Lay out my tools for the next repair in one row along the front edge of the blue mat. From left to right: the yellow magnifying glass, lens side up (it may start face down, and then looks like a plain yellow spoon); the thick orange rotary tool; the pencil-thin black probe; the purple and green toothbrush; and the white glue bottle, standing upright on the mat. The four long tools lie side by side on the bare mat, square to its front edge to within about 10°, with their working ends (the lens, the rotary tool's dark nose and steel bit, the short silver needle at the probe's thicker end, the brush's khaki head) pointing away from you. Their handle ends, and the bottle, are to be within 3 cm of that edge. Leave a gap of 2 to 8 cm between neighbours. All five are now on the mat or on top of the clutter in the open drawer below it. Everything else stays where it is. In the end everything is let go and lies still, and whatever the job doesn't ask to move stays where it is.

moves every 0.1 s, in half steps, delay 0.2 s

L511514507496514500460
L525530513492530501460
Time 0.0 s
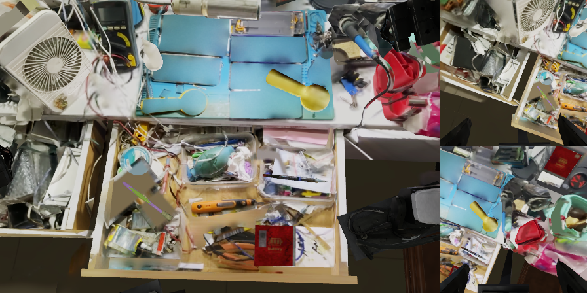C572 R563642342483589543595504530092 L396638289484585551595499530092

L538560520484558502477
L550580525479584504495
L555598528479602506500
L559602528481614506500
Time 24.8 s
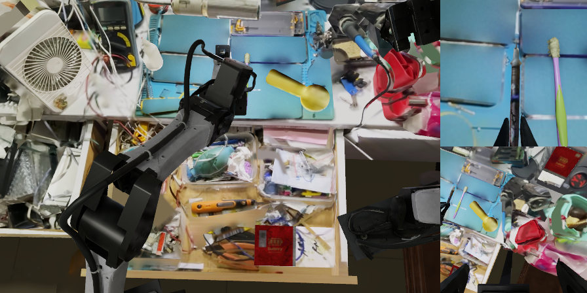C572 R563642342483589542595504530092 L485713350501577564600501497011

R500504502 L494492503
R502504502 L494492501
R502504502 L494492501
R500504502 L494492501
R500504502 L494494501
R500504502 L496492502
R502504502 L496494502
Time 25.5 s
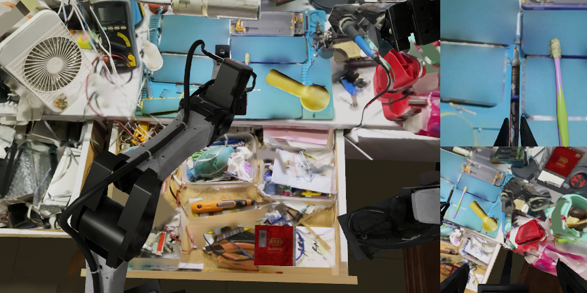C572 R563642342483589542595504530092 L485713350501577564600501497011

R500504502 L496494502
R500504502 L496492502
R500504502 L496494500
R500504502 L496492502
R502504502 L496494500
R502504502 L496494502
L496494500
L496494500
L496492500502498498532
L496492500502498498532
L498494500502498496522
L504494498
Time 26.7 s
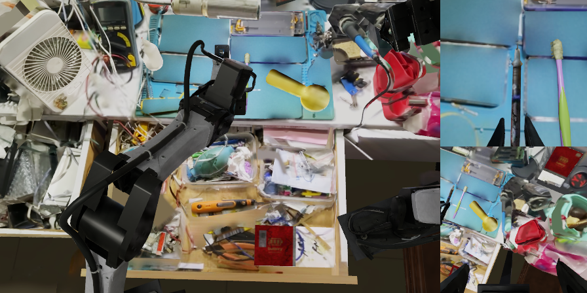C572 R563643342483589542595504530092 L484713350499576565600502498030

L504494498
L504494498
L504494498
L504494498
L509432507507498489500
L514368516512496483500
L493354491504490476500
L475346473503484468500
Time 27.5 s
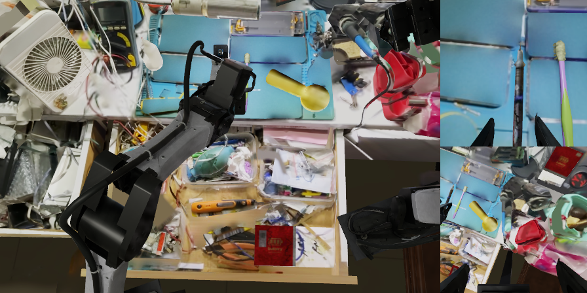C572 R563643342483589542595504530092 L483712349498577564600503500041

R482510496496494496500 L442356456496466443500
R467520491493486493500 L414384435485452426500
R432548479487464485500 L397420425471442411500
R407568468482446476500 L401436424466440404500
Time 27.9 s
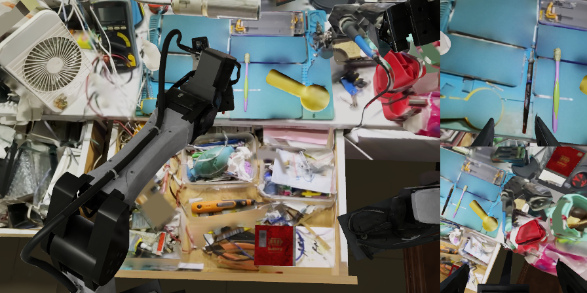C572 R561644342483590541595503532092 L476697343502581559599490511041

R392590459479438470500 L410432435464442398500
R394602459479438468500 L417422443465446394500
R410618461479444470500 L419392468475452391500
R423628464477448469500 L419366486483456390500
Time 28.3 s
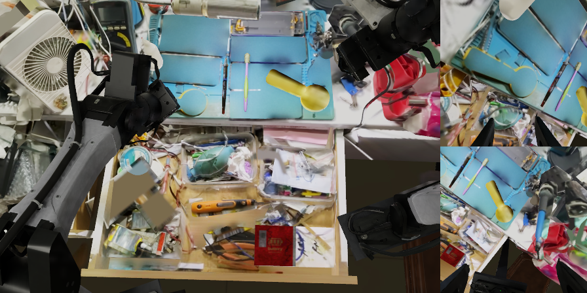C572 R545656336483595525581499559092 L453691332518588545575459551041

R445640466474456477500 L423374490485458388500
R459648468469460485500 L424384496487458388500
R497640490473474489500 L431404489489462392500
R521630508477484494500 L435412491490464398500
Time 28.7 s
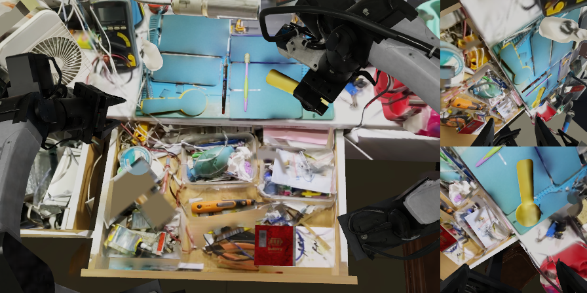C572 R532679331492599508561499579092 L431680327547579541526444578041

R524596517484490498500 L452412497500472418500
R522570518488492499500 L461410504509478435500
R514538516496492498500 L481422508513488455500
R517522514501494492500 L491436509513492471500
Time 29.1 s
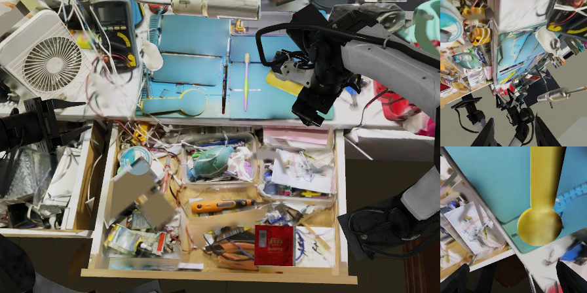C572 R534700333497600497555504583092 L418675324568557546481453586041

R506508503503498494500 L501460508514498483500
R494504495 L504480502513502491500
R495502493 L504484500513502493500
R494500495 L502486498511502495500
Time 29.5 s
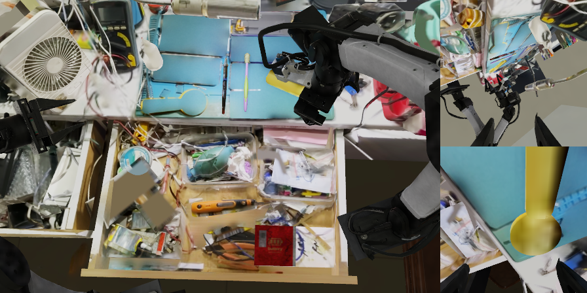C572 R535704335499600497553503585092 L416671324573547550471455585041

R496500496 L502482500511502495500
R496500496 L500480500511502495500
R496500496 L502480500511502495500
R496500498 L502482500511502495500
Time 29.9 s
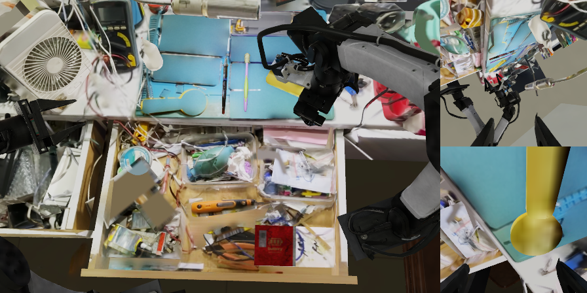C572 R535704334499600497553503585092 L416672323573546550471455584041

R496500498 L502482500509502495500
L502482500509502495500
L502482500509500495500
L502482500508500497500
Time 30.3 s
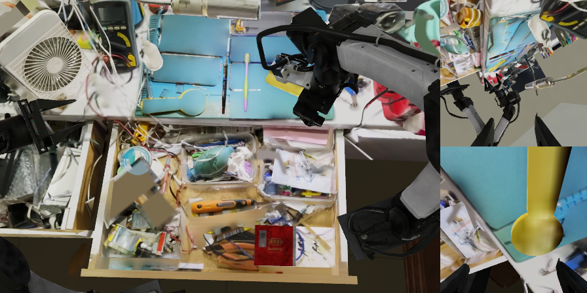C572 R535704334499600497553503585092 L416671323573546550471454584041

L502480500509500495500
L502478500509500495500
L502478500509500495500
L502478500509500495500
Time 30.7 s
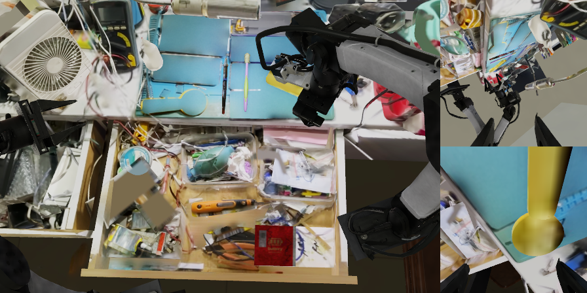C572 R535704334500600497554503584092 L416672323573546550471454584041

R498498538506498503500 L502478500509500495500
R498496576511498507500 L502478500509500495500
R499502586512496505500 L502480498506500497500
R504504581510496505500 L502482498
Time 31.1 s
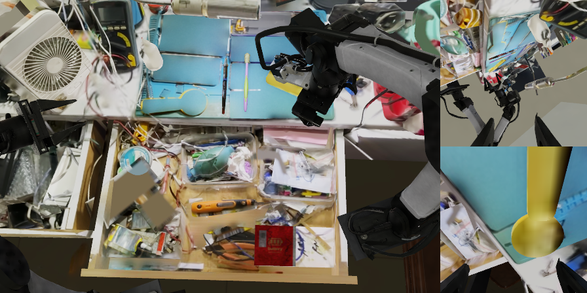C572 R534705336499600498554502584092 L416672324574545550471454584041

R493510552506494503500 L502486498
R481512532504494502500 L500486498
R489520505498496500500 L500488498
R503530486494498497500 L500488498
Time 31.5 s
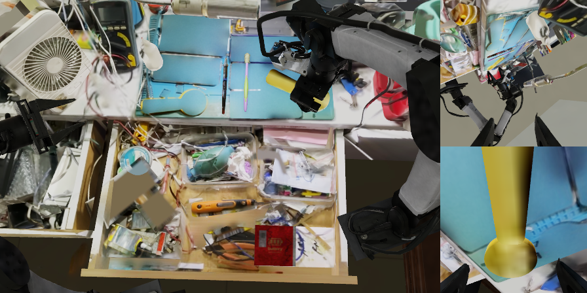C572 R534709344498600500554501584092 L416671324574543551470453583041

R503522486494498497500 L500488498
R506516484494498497500 L500488498
R502506496 L500488498
R502502496 L500488498
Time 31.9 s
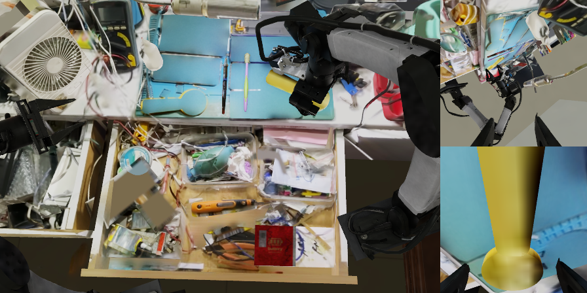C572 R534712343499600498553502585092 L416671324574543551470453583041

L502488498
L502488500
L502490500
L502490498
L502490498
L502490498
L502490498
L502490498
L502492500
L500496500
hold
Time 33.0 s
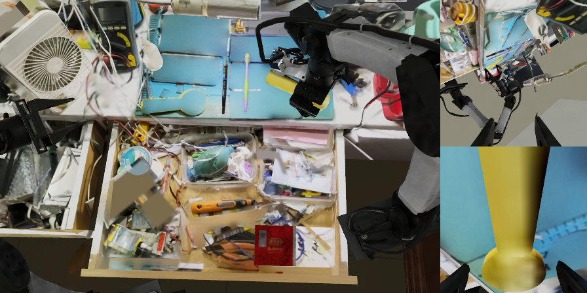C572 R535713343500600497553503585092 L416670324574543552470452583041

hold
R500500500500498500460
R500500500500500500460
R500500500500500500460
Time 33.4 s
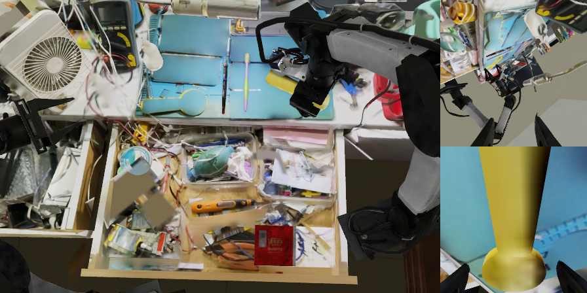C572 R535713343500600497553503585082 L416669323574543552470452582041

R500500500500500500460
R500500500500500500460
R500500500500500500460
R500500500500500500460
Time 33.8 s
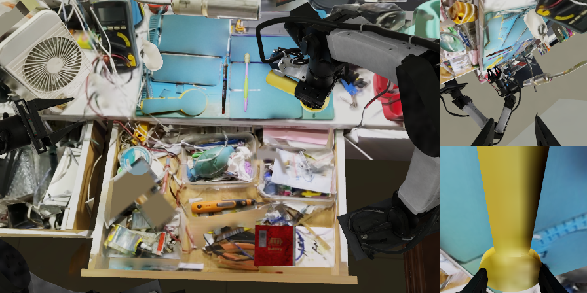C572 R535713343500600497553502585050 L416669323574543552470452582041

hold
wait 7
R493456509506500503490 L500500502500500500531
R486410521511500507490 L500500502500500500531
R457390512512490519490 L500500502500500500515
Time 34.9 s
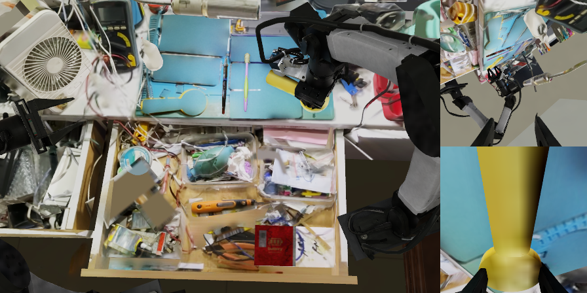C572 R535713343501600497553502585050 L416669323574543552470452582049

R423382508520480536490
R377418487523462555490
R349454466522450565490
R332468457523442571490
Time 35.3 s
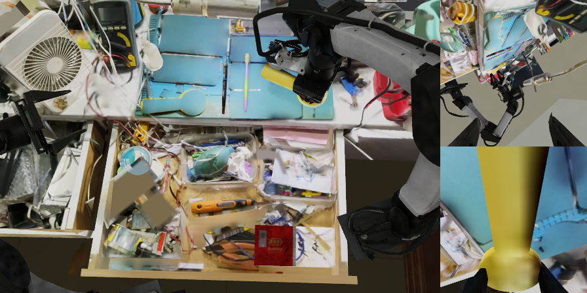C572 R530702342494600500548502588050 L416669323574543552470452582072

R335464445519438570490
R338460451519440572490
R344460454521442572490
R356456457523446573490
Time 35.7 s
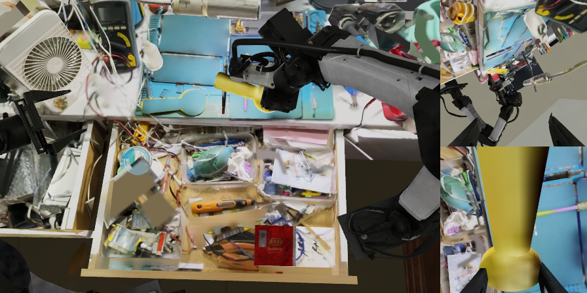C572 R504701339459591509520499598050 L416669324574543552471451582072

R365454460523450571490
R381460462517456566490 L526504501498510498500
R391470461512458562490 L552506501496520498500
R402474460512460560490 L587506497498534500500
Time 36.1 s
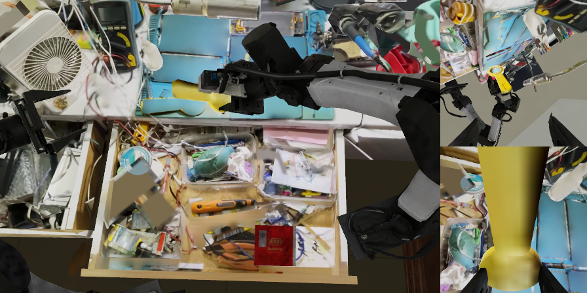C572 R480694338424564512498480598050 L416669324574543552471451582072

R408476458514460558490 L609510491500542500500
R413458463517462554490 L606514487502536500500
R412442473521464554490 L596516484502528500500
R428442481517472546490 L572520487498516498500
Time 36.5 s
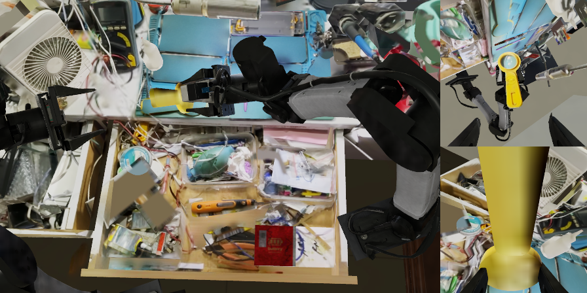C572 R463690336405531504490460591050 L430668322582543538484454587072

R443448486514478536490 L556526488494508497500
R465464486506484521490 L535518488492502497500
R475470491503488514490 L524510484490500497500
R490490497495498506490 L503502490494496497500
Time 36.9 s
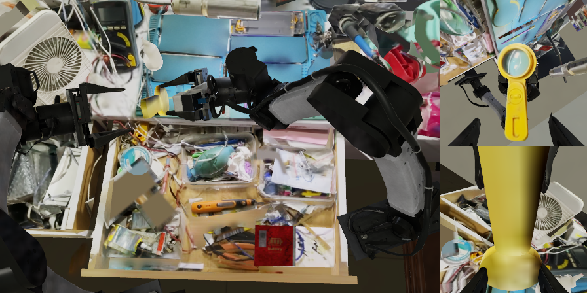C572 R453686334401510494490447584050 L440670323585542531494450587072

R502510500492506499490 L484498496498494500500
R502510500492506499490 L486500495
R500508500492504499490 L490500495
R496496502494502501490 L496500496
